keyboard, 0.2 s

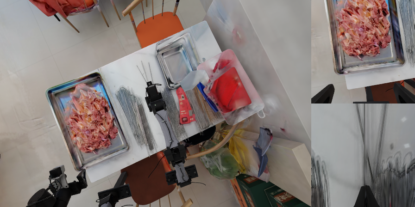R -13 982 94, -10 96 28, 95 1 31, 2. L -381 717 -294, -11 90 43, 96 -1 26, 92. Camera 1031, 0 100 5, 100 0 0

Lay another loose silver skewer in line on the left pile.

R> a4 r7 s9 x2
